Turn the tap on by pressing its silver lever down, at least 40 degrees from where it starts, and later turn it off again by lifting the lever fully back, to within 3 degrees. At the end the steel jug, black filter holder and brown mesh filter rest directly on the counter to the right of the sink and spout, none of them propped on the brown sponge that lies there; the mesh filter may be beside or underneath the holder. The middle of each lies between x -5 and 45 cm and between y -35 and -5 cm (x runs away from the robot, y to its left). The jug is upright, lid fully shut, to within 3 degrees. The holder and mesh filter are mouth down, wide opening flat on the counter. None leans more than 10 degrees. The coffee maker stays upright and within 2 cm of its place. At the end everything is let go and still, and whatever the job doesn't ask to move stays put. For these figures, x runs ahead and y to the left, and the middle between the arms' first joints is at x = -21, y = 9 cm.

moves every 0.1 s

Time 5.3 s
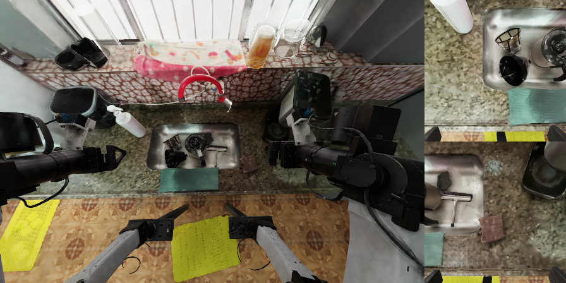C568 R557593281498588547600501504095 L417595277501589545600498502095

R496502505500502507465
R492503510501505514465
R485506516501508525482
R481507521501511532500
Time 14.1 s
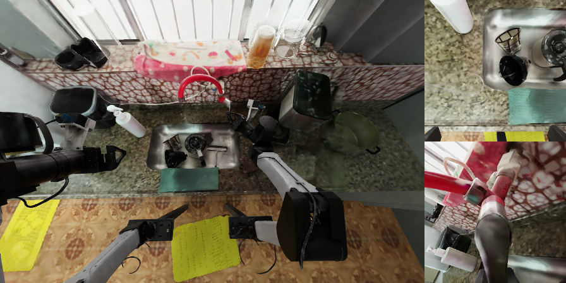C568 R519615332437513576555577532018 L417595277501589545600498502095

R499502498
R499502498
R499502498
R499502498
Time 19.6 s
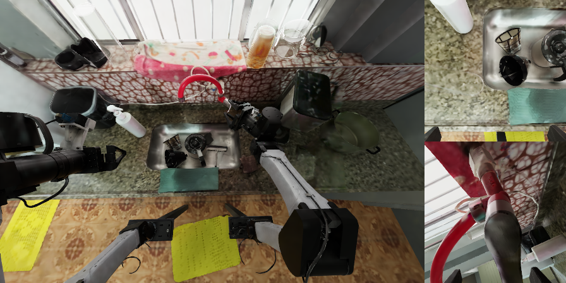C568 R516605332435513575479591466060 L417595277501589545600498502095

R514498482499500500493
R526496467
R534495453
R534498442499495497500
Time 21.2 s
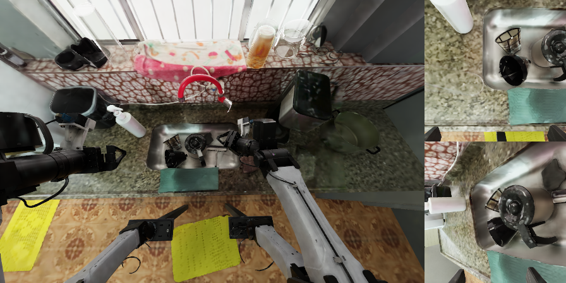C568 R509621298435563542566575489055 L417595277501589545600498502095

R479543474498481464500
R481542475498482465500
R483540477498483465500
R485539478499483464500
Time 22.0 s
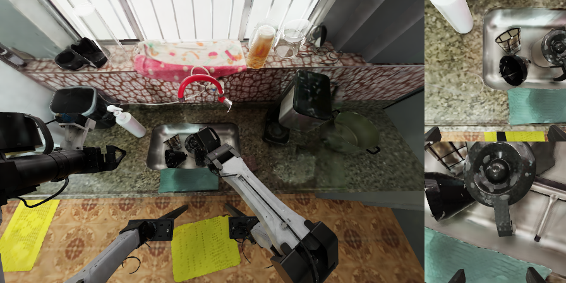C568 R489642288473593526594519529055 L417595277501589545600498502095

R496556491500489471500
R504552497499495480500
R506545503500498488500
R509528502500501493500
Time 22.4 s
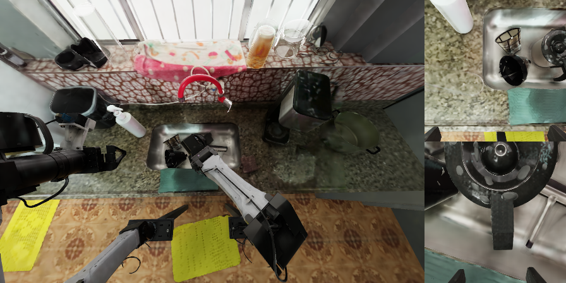C568 R486654288487596526593503537055 L417595277501589545600498502095

R509518497499501495500
R509512493497501496500
R510512491496501496500
R511512490495501496500
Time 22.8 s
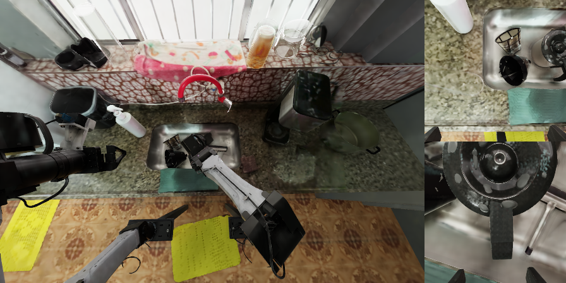C568 R485656290487595528593501538055 L417595277501589545600498502095

R511512489495501495500
R510511489495501496500
R508509491496501496500
R506506494497501497500
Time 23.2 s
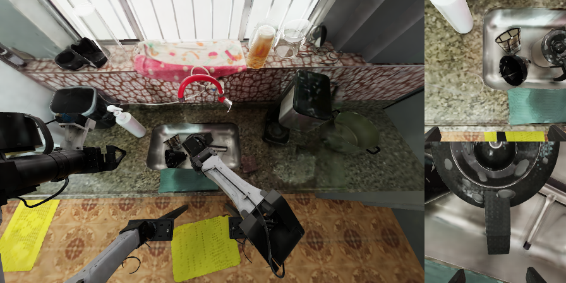C568 R487658288490596526593500538055 L417595277501589545600498502095

R503503496
R501501498
hold
hold
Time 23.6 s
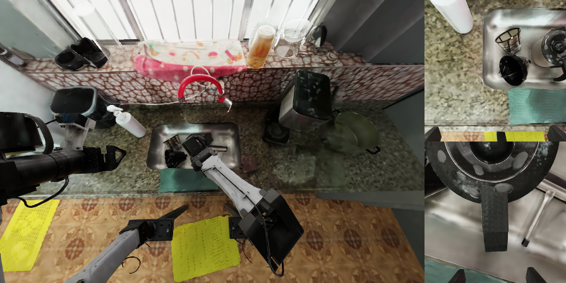C568 R488659287492597524593499537055 L417595277501589545600498502095

hold
R499510502500500501500
R499520504500498501500
R497531506
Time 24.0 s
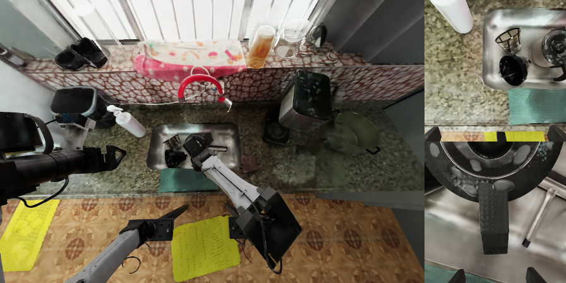C568 R489661287492597524593498537055 L417595277501589545600498502095

R494536509501497501500
R492532513502497503500
R491527516503497504500
R491519515504497504500
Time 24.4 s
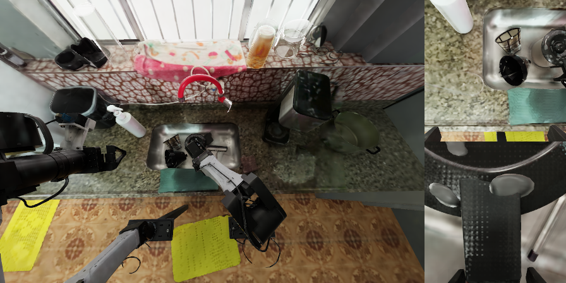C568 R489675288494597522593497538055 L417595277501589545600498502095

R490514513503497504500
R491507509503497503500
R493503507502498503500
R494499506502498503500
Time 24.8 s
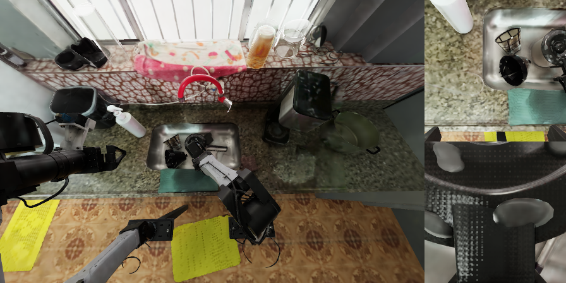C568 R488678289493597523593498538055 L417595277501589545600498502095

R495499505501498503500
R496499504501498502500
R496499503501498502500
R496499503
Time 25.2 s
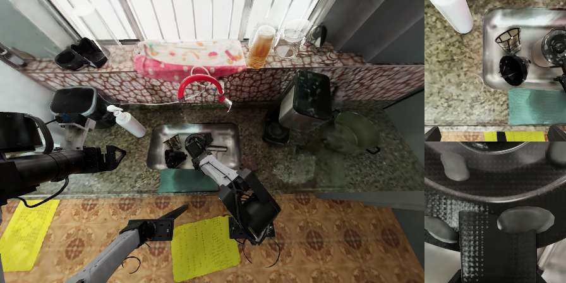C568 R487677290492597524592498539055 L417595277501589545600498502095

R497499502
R498500501
hold
hold
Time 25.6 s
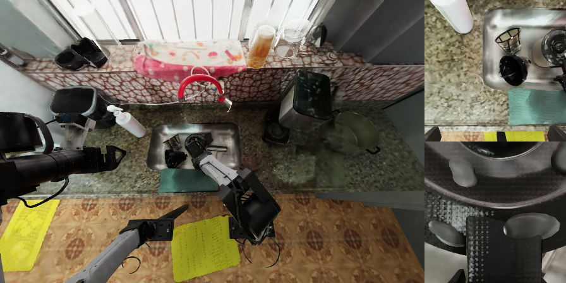C568 R486677290491597524592499540055 L417595277501589545600498502095

hold
hold
R500499500500500500460 L500500500500500500460
R500499500500500500460 L500500500500500500460
R500499500500500500464 L500500500500500500467
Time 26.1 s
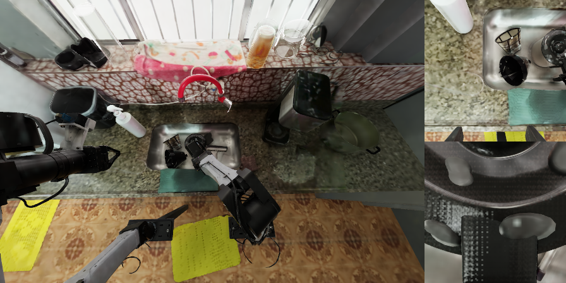C568 R487677290491597524592499539028 L417595277501589545600498502056

R500499500500500500473 L500500500500500500488
R500499500500500500473 L500500500500500500494
R500499500500500500473
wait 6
R500480500
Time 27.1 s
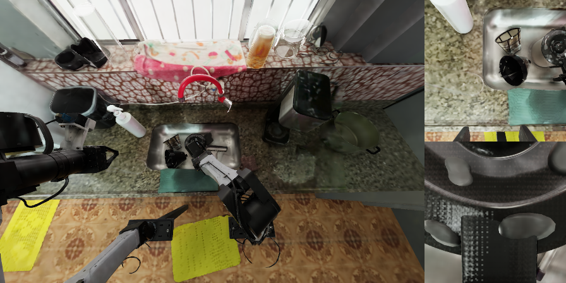C568 R487677290491597524592499539028 L417595277501589545600498502045

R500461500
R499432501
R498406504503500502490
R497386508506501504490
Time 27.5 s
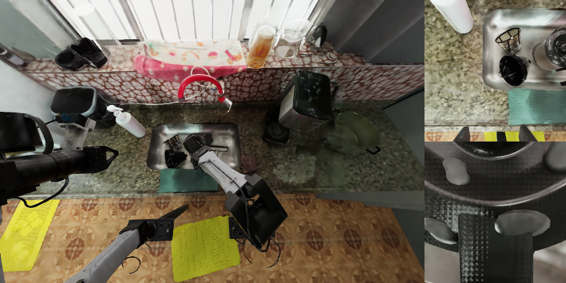C568 R487663289493598520592499540027 L417595277501589545600498502045

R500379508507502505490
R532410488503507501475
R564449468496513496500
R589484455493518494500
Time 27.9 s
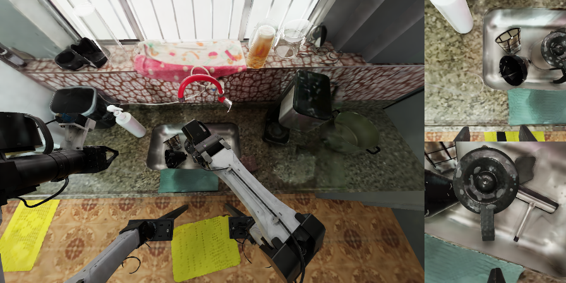C568 R494633290488595528594502534000 L417595277501589545600498502045

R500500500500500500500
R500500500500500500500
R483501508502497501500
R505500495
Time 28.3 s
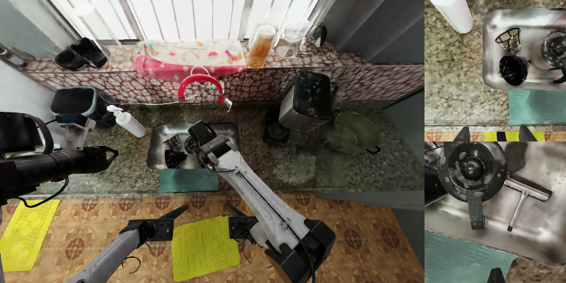C568 R496634289490596526595501533000 L417595277501589545600498502045

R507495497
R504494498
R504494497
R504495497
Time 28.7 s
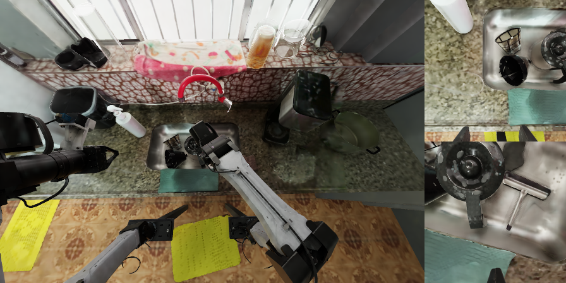C568 R497634288490596526595501532000 L417595277501589545600498502045

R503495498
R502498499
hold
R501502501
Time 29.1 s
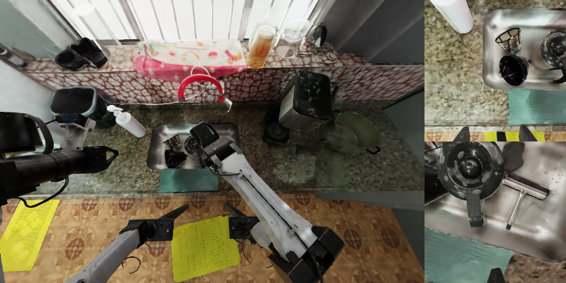C568 R498633288490596527595501532000 L417595277501589545600498502045

R501500501
hold
hold
R491518496499498499540
R481535491497495498540
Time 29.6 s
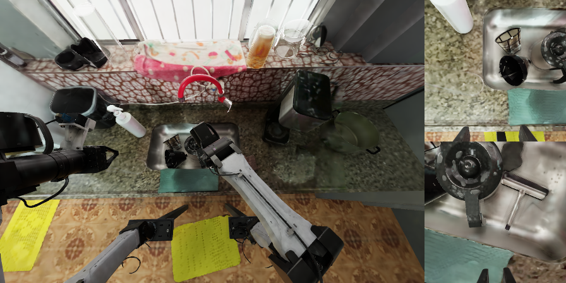C568 R498635287491596527595500532027 L417595277501589545600498502045

R474556488496493497539
R467568490496492498515
R473565500498495499508
R480553509
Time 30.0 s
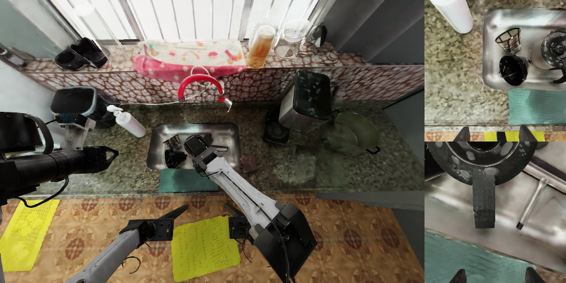C568 R492654283494598520592498539053 L417595277501589545600498502045

R485529513503500503500
R488513510503501503500
R491506506
R495506503
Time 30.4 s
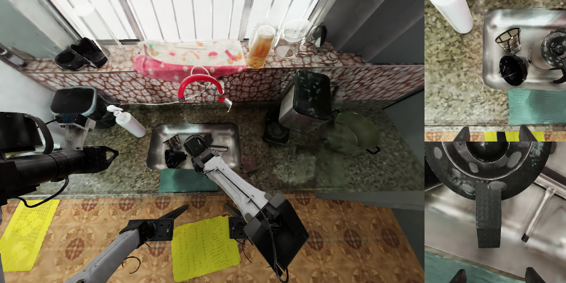C568 R490657285491597523592499539053 L417595277501589545600498502045

R496507501
R497507500
R497507500
R498504499
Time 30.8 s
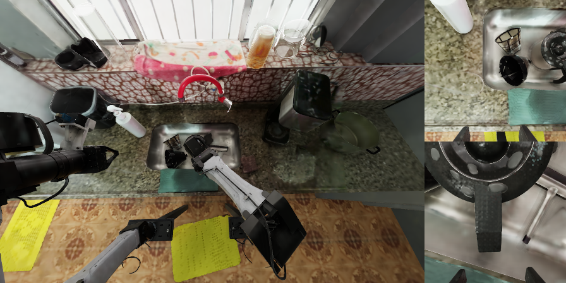C568 R489659286492597523592499538053 L417595277501589545600498502045

R498501499
R498499500
hold
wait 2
R496508503499499500500
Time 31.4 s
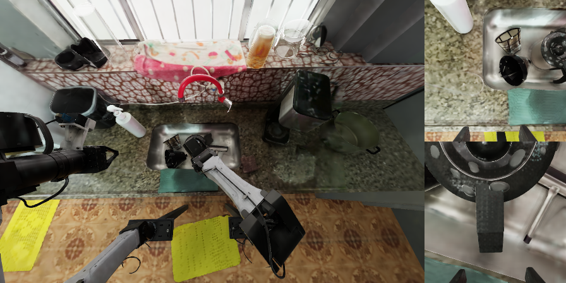C568 R489660285492597522592499538053 L417595277501589545600498502045

R493517505497499499500
R492529507496499499500
R492534508497499499500
R493532508
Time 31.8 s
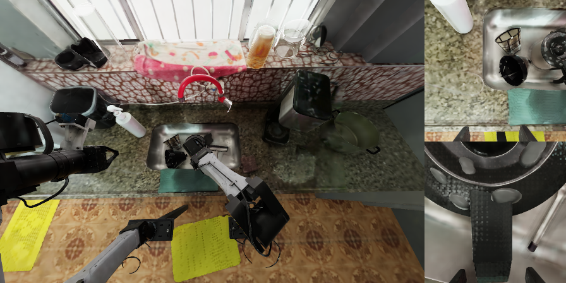C568 R488669287495598518592497538053 L417595277501589545600498502045

R493527509
R493520508501499503500
R495516506
R497510503
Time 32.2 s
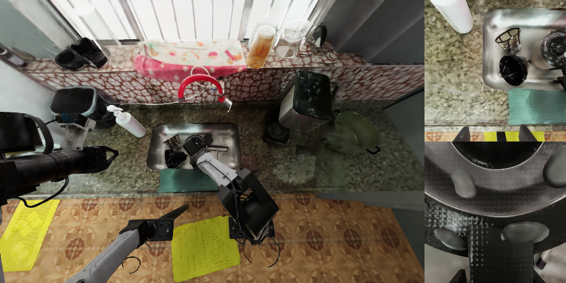C568 R486675289494598519592498538053 L417595277501589545600498502045

R500507500
R502505498
R503505497
R503505496497499500500
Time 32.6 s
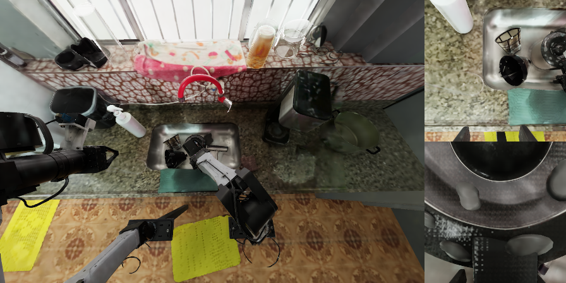C568 R485676290493598521592499538053 L417595277501589545600498502045

R503505495497499500500
R503505495497498499500
R503504496
R503503497
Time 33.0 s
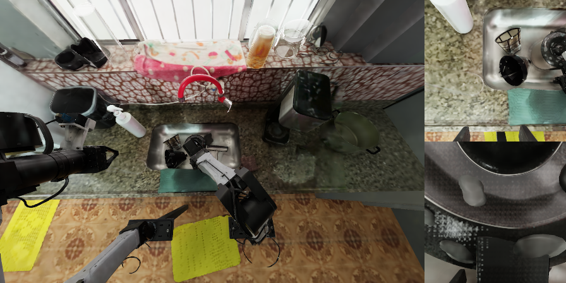C568 R485677289492598519592499540053 L417595277501589545600498502045

R503501498
R503500499
R502500499
hold
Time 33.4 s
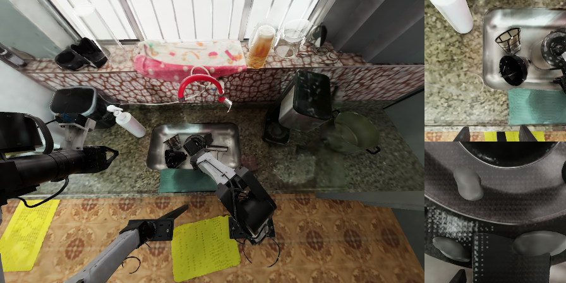C568 R485677289493598518592499540053 L417595277501589545600498502045

hold
hold
hold
R499500501501501501460
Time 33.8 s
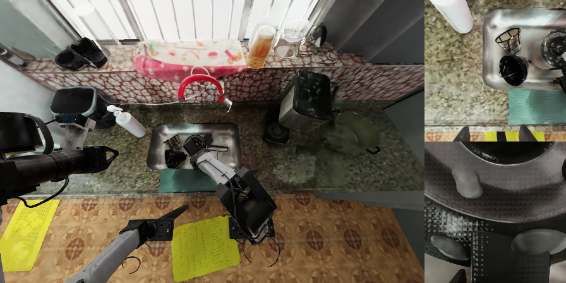C568 R486677289493598518592499540044 L417595277501589545600498502045

R500500501501501501460
R500500501501501501465
R499499501501500501473
R499499501501500501473
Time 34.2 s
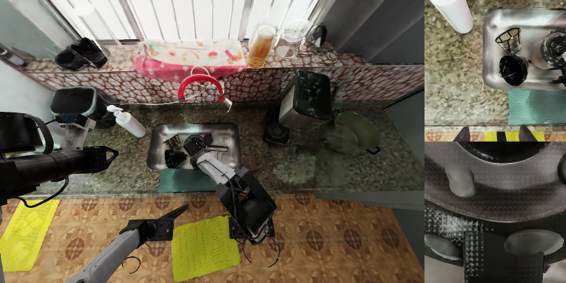C568 R486677289493598518592499540028 L417595277501589545600498502045

R499499501501500501472
hold
hold
hold
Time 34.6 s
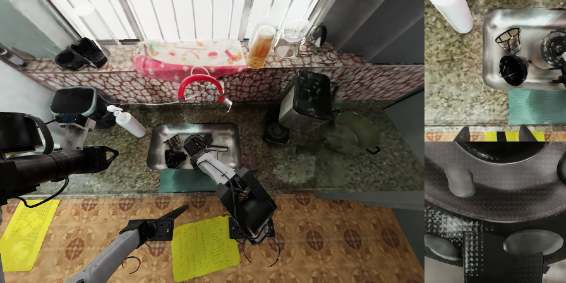C568 R486677289493598518592499540028 L417595277501589545600498502045

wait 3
R500487502
R500476503
R500451504
R498426506
R496402509503500502490
R492388513506500504490
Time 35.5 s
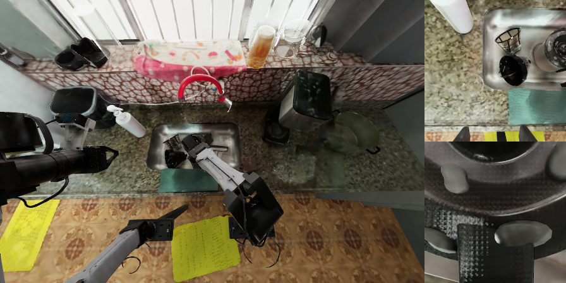C568 R486663288496599513592499540028 L417595277501589545600498502045

R506389506506503504490
R524397496504506502490
R554428480502512500490
R574453472502516499490
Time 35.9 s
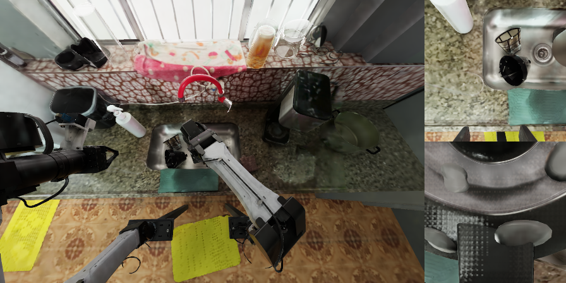C568 R494639287494598516594500534028 L417595277501589545600498502045

R584472467502520500490
R584480469503521500490
R578482475506520501490
R574482478508519502490
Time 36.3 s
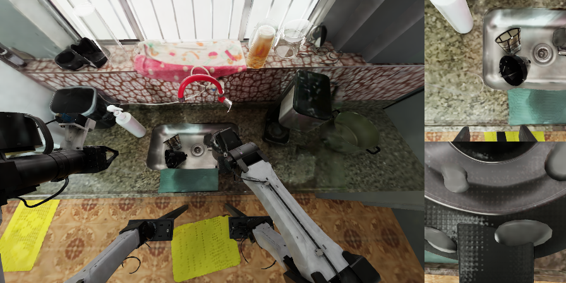C568 R520637276500599513599499514028 L417595277501589545600498502045

R574483478508518501490 L504514504497501494500
R575484478508517501490 L507528508493503488500
R575486477507515500490 L513549514488505479500
R576487476506514500490 L515561520486506474500
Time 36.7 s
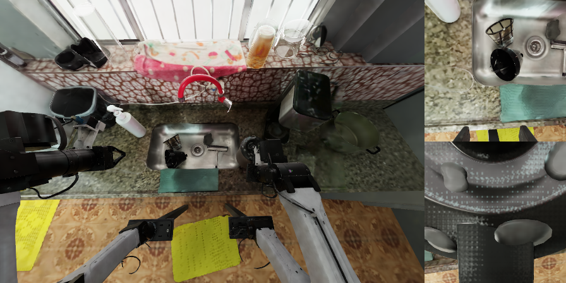C568 R550635265503599515599500483028 L419605278513592536599486502045

R574488476505512499490 L518565522486508470500
R572489477505510498490 L521562523488509469500
R560498481505506498490 L522560524490509468500
R550506486506503498490 L523559523490509467500
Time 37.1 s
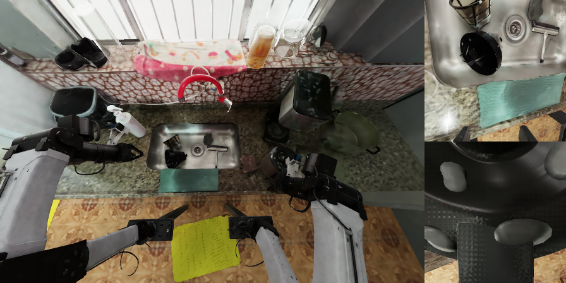C568 R575636254506599512592499461028 L424627284542589517590457502045

R527513497506497498490 L524561522490508467500
R512516508507494497490 L524562521489508467500
R504515516508493497490 L525561515492506472500
R504513517509495496490 L525557511495504478500
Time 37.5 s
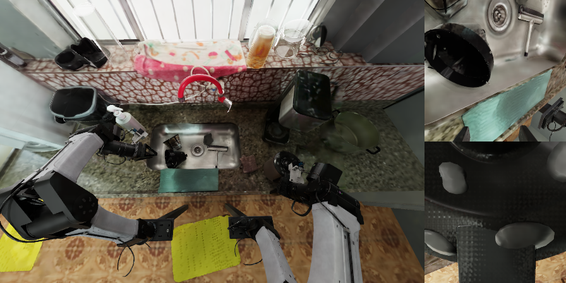C568 R579644252506599514592500461028 L429650290566575501575434506045

R502510513507496497490 L522542507501502486500
R500508509505497498490 L519532504503501491500
R498503505503497499490 L515518503503501494500
R498500503501497499490 L510509502502501495500
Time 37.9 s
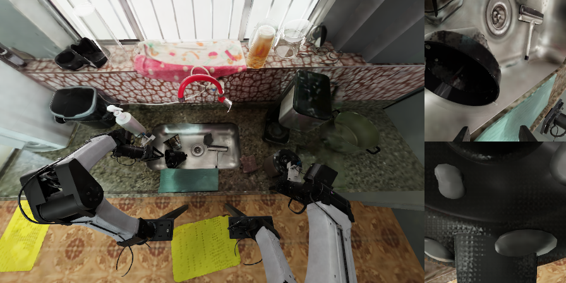C568 R580647255508598519593500462028 L433659292570571502571430504045

R497498501 L507504500500500495500
R497498500 L507502497498500495500
R496498500 L507502496497500495500
R496498500 L507502495497500495500
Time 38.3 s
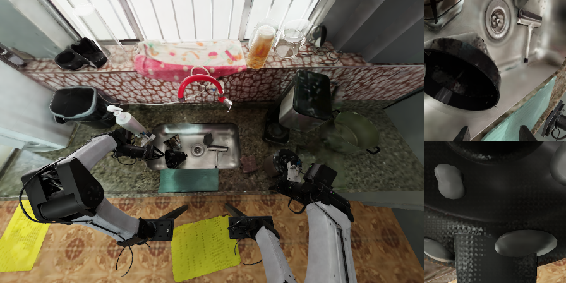C568 R580647255508598519593500463028 L433660293571570503570429503045

R497498499 L506502495497500496500
R499498499 L505500495498500497500
R500497500 L504499496
R500498500 L502500496
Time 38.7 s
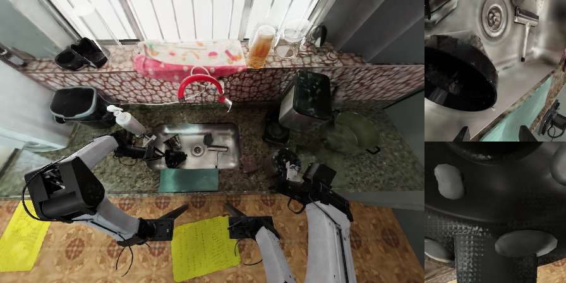C568 R579647255508598519593500464028 L435660292573568502568427504045

R500498500 L501500498
R500498500
R501498500
R501498501
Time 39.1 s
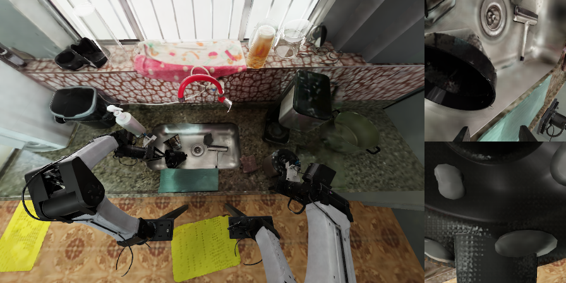C568 R579647255507598518594499465028 L435660292573568502568427505045

R501498501
R501498501
R501498501
R501498501
R501498501
R501499502
R502499502
R502498502
R501499502
R501499502
hold
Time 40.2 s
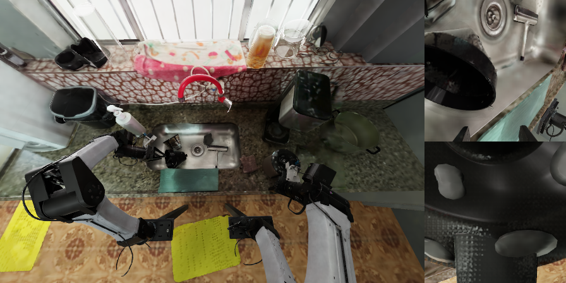C568 R579647254507598518594500465028 L435660291573568501568427505045

hold
R501499501501500500538 L508509501500499501500
R501499501501500500538 L517519501499498501500
R501500501501500500531 L524526503
L526526508501497501500
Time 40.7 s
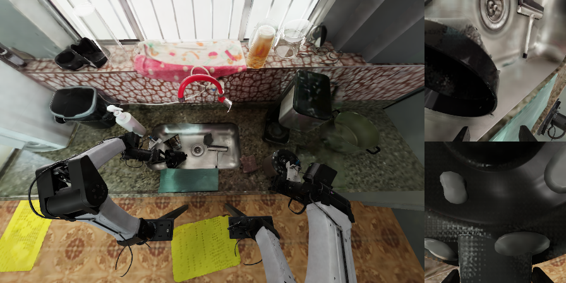C568 R579646255508598518594499465064 L441666289573568498568427507045

R499489497 L519521513503496501500
R497476494 L514516514504496500500
R496462492 L506508515504496500500
R494455488 L502503513504496500500
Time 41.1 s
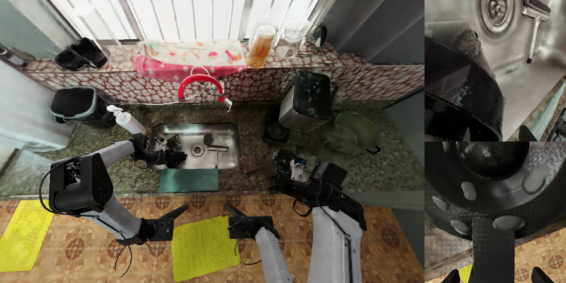C568 R580639255510597521594498465064 L446671289573569499569428507045

R492464485497500503500 L500500510503497500500
R490474483495500505500 L501499508502498499500
R490490485494500505500 L501498507
R491499488495499505500 L501498507
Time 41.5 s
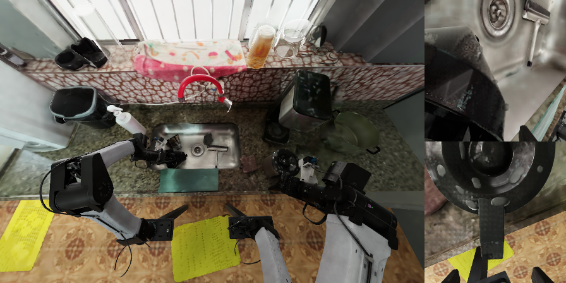C568 R579627253510597521593498465064 L446672291573569501569428507045

R493503492496499504500 L500498506
R496503495497499503500 L500498505
R497503497 L500498504
R498502497 L500499503
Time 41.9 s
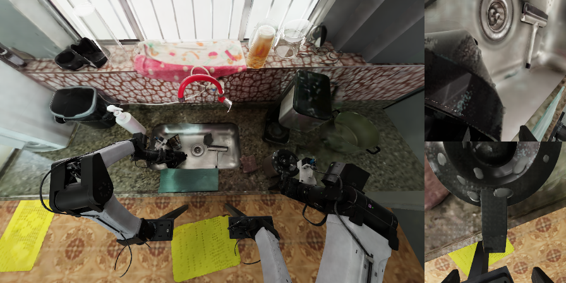C568 R578627251508598519594499465064 L446671292573568502568427507045

R499502498 L500499503
R499502499
hold
hold
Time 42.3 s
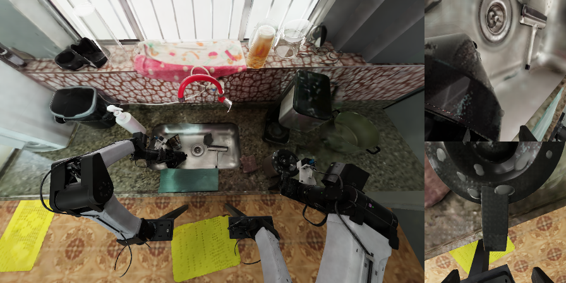C568 R578628251507598518594500465064 L446671292573568502568427507045

hold
hold
R489496506501500507530 L500500499500500500460
R479492512502500514530 L500500499500500500460
